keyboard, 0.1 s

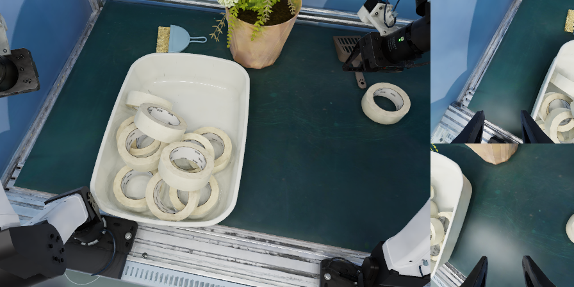R 295 515 461, -37 87 31, 92 31 25, 38. L -361 463 384, -20 82 54, 95 5 29, 42. Camera 746, 0 88 47, 100 0 0

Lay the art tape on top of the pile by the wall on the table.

R> a7 r4 s3 q1 j1 L> x1
